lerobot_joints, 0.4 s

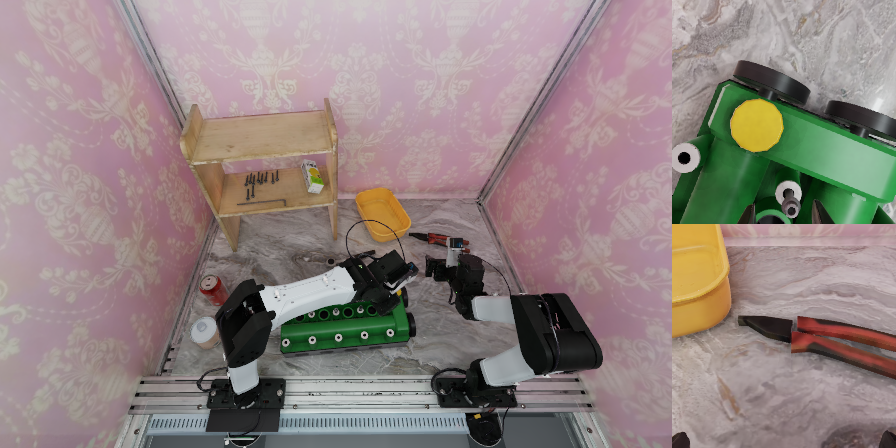R joints 3 87 22 39 1 2, 380 -289 89, 90 3 -44, 2 -100 -2, 95. L joints -61 103 83 -43 0 0, 212 -78 143, 22 -39 -89, -87 -49 0, 29. Camera -122 66 885, 63 0 -77, 0 -100 0
{"right_j1.pos": 3.2, "right_j2.pos": 86.9, "right_j3.pos": 21.8, "right_j4.pos": 39.2, "right_j5.pos": 0.8, "right_j6.pos": 1.7, "right_grip.pos": 100, "left_j1.pos": -61.0, "left_j2.pos": 103.2, "left_j3.pos": 83.3, "left_j4.pos": -43.4, "left_j5.pos": -0.3, "left_j6.pos": -0.3, "left_grip.pos": 31}

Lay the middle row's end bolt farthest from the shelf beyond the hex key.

{"right_j1.pos": 3.2, "right_j2.pos": 86.9, "right_j3.pos": 21.8, "right_j4.pos": 39.2, "right_j5.pos": 0.8, "right_j6.pos": 1.7, "right_grip.pos": 100, "left_j1.pos": -61.2, "left_j2.pos": 104.6, "left_j3.pos": 77.7, "left_j4.pos": -38.7, "left_j5.pos": 0.0, "left_j6.pos": -0.1, "left_grip.pos": 31}
